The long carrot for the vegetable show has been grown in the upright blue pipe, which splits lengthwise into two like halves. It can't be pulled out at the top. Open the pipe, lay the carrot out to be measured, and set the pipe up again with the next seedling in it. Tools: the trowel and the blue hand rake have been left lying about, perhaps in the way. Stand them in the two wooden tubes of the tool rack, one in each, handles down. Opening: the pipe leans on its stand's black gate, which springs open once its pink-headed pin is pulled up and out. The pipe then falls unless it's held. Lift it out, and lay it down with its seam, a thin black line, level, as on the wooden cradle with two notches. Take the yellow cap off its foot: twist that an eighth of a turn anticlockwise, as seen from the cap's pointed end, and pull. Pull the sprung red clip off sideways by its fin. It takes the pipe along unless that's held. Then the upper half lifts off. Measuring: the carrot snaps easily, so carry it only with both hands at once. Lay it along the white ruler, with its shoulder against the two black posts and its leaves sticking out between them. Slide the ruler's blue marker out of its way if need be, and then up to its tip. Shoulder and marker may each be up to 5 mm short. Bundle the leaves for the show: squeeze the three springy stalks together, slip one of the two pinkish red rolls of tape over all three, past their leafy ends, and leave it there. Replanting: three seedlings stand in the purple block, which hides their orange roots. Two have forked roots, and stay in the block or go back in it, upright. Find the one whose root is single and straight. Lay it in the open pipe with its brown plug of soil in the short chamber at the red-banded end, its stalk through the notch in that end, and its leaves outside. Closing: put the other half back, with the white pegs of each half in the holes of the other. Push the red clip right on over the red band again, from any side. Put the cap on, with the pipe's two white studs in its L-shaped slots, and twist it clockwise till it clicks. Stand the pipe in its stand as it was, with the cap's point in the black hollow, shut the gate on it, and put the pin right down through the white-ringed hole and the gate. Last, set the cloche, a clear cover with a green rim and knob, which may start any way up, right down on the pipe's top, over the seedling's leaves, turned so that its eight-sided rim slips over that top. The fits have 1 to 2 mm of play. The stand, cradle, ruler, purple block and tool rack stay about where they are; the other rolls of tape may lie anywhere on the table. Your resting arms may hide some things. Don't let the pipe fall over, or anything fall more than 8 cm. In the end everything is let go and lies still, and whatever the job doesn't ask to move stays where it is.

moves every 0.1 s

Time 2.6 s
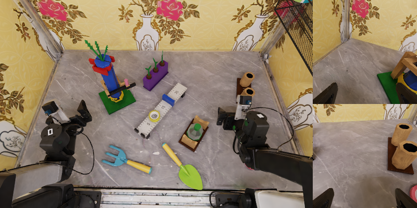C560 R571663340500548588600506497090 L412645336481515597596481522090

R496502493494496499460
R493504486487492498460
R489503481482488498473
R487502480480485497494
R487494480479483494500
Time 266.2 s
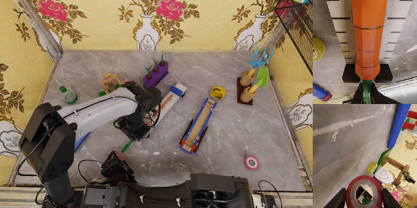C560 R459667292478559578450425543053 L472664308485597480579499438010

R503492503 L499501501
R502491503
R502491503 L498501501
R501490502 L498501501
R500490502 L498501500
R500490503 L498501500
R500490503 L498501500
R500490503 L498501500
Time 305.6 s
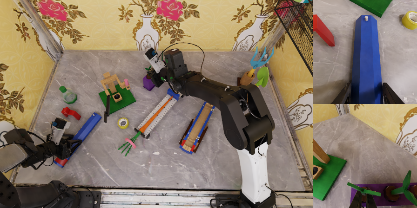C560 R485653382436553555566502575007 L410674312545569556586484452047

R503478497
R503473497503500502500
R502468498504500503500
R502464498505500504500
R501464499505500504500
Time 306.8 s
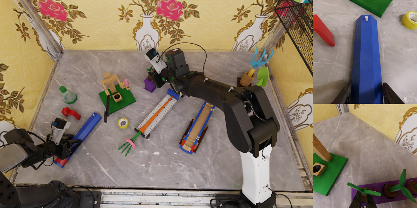C560 R487652379437555555567502575007 L410674312545569556586484452047

R498470503505500504500
R498474503505500504500
R498476504505500504500
R498476504505500504500
R498476504505499504500
R498476504505500504500
R497476504505500504500
R497476504505499504500
R498476504505500504500
R498476504505500504500
R498476504505500504500
R497476504505499504500
R497476504505499504500
R498477504505500504500
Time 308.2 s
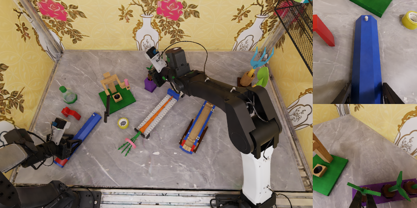C560 R487649379436554555567502575007 L410674312545569556586484452047

R498479504504500504500
R497480504504499503500
R497480504504499503500
R498480504504499503500
R496483506504500503500
R495485507504499503500
R495488508503499503500
R495491508503499503500
R496496507
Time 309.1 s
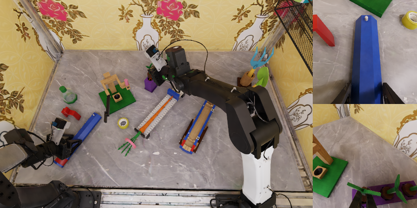C560 R486648380436553556566501575007 L410674312545569556586484452047

R496502506501499502500
R496502505
R495505505500499501500
R495508506
R496508506
R496508506
R496507506
R496506506
R496506506
R496507506
R496506506
R496506506
R496506506
R496507506
R496506506
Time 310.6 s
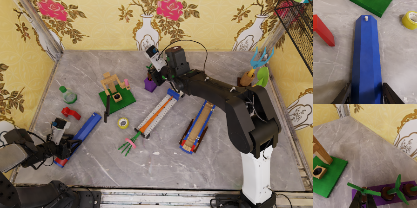C560 R486649380436553556566501575007 L410674312545569556586484452047

R496505505
R496501504
R496500504
R497500505
R497500505
R496500504
R496500504
R496500504
R497500505
R497500505
R497500504
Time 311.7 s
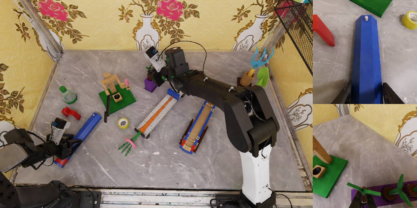C560 R486650380436553555566502575007 L410674312545569556586484452047

R497499503
R497499503
R497499503
R497499503
R498500502
R500502500500500501500
R500504499
R500506499499500500500
R500509499
R500512500
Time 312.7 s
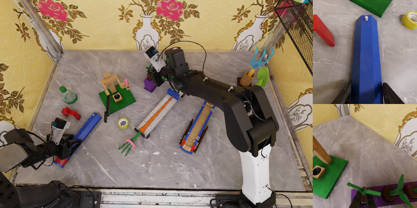C560 R486650381436553555566502575007 L410674312545569556586484452047

R500512500
R501511500
R501510499
R502509499
R502509499
R502508499
R501509498
R501508498
R501508499
R502508499
R502508499
R502509499
R502508499
R502508499
R502509499
R501509499
R501509498
R501508498
R502509499
R502508499
R502508499
R502508499
R502508499
R501509499
R501508498
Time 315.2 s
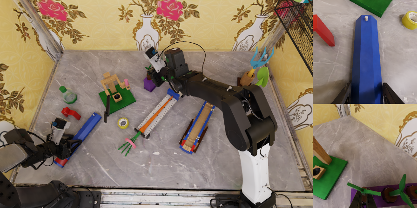C560 R485651381435552555566502575007 L410674312545569556586484452047

R501508498
R502507498
R502507499
R502504498
R502501498
R502498497
R502494497500500500500
R502495497
R502496497
R502496497
R502496497
R502496497
R502496497
R502496497
R502496497
R501496497
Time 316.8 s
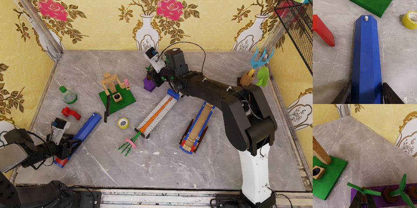C560 R485651381435552556566502575007 L410674312545569556586484452047

R501496497
R502496497
R502496497
R502497497
R502497497
R502497497
R502496497
R501496497
R501497497
R501497498
R502497498
R501496498
R501496498
R501497497
R502497498
R502497498
R502496498
R501496497
R501494497
R501492498
R502490498
R502488498500500500500
R501486498
R501484498501500501500
R500484499
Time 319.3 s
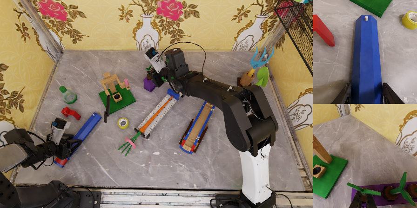C560 R486651380435553555566502575007 L410674312545569556586484452047

R500484499
R500485499
R500485499
R500486499
R500486499
R500486500
R500486500
R500486500
R500486500
R500486500
R500487500
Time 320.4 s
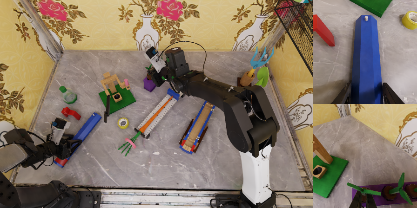C560 R486649380435552555566502575007 L410674312545569556586484452047

R500489500
R499494500
R499498500
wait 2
R500503501
R500506501499500499500
R499509501
R499512501498500499500
R499512501
R499514501
R499517501498500498500
R500519502497500498500
R500522502497500498500
R500522502497500498500
R499521501497500498500
R499521501497500498500
R499521502497500498500
R499521502497500498500
R499521502497500498500
R499521502497500498500
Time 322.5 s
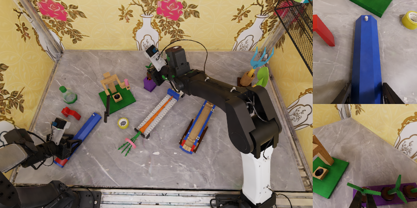C560 R486647380435552556566501575007 L410674312545569556586484452047

R500521502497500498500
R500519502497500498500
R499512501
R499505501
R499505501
R500505502
R500505501
R499505501
R499505501
R500506501
R500505502
R499505501
R499505501
R499505501
R500505502
R500505502
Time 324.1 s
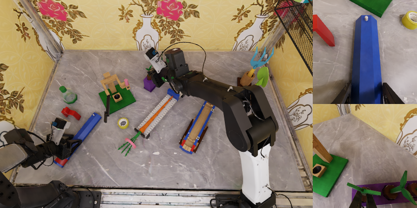C560 R486651380436554554566502575007 L410674312545569556586484452047

R499505501
R499505501
R499505501500500500526
R500505501500500500526
R500505501500500500515
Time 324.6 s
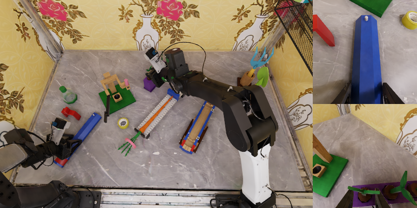C560 R486651380436554554566502575031 L410674312545569556586484452047

R500505501
R499505501
R499505501
R502502499
R504499497
R511493491500501500500
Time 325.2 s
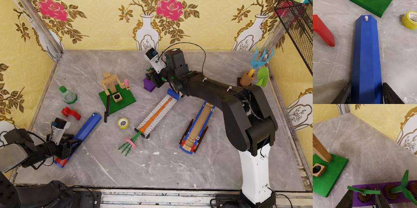C560 R486652380436554554566503575032 L410674312545569556586484452047

R517487485500502500500
R524477486501503501500
R528463493504503502500
R527464506505504503500
R523475511503503502500
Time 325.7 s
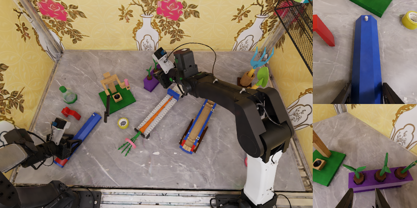C560 R494649377438555556568503573032 L410674312545569556586484452047

R518489511
R512492509500501500500
R507491507
R502496506
R498502505
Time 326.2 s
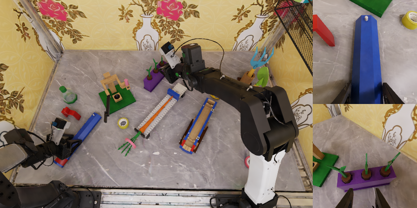C560 R500646382439554558571504570032 L410674312545569556586484452047

R497505506
R497508507
R498509507
R497507506
R498504504
